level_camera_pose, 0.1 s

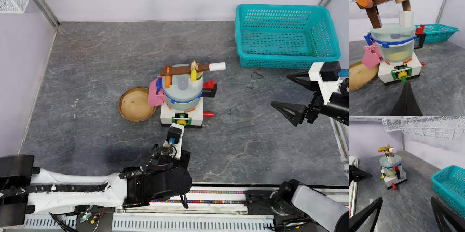R 272 471 262, -78 30 54, 57 1 82, 95. L -2 579 179, 32 31 90, 94 0 -33, 0. Camera 693, -3 92 38, 100 3 0
R568618315422530554557501582095 L500645295532531590594500467000

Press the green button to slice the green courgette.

L498653294530530591595501469000
